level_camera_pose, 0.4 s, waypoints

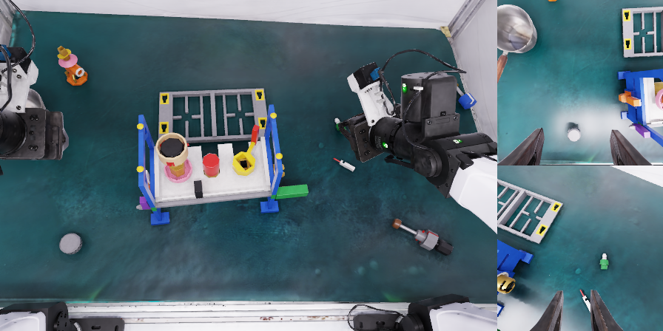R 217 573 373, -33 70 63, 89 2 45, 28. L -294 502 283, 0 91 40, 100 -1 1, 61. Camera 724, 4 90 44, 100 -5 0
R554643343467570563589502545028 L426625321500591540600499501061

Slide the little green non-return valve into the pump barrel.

R566665351472564571593499538028 L426625321500592540600499501061
